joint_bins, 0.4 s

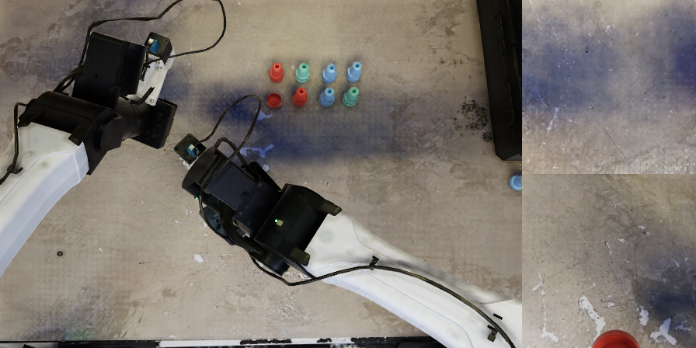R joints 55 106 78 -34 4 9, 267 57 92, 32 32 -89, 70 -71 0, 17. L joints -19 103 73 -35 1 5, 401 168 85, 38 -16 -91, -40 -92 -1, 43. Camera 155 11 752, 21 -1 -98, -2 -100 1

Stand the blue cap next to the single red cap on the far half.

106 139 151 111 124 119 5 146 103 98 133 133 136 120
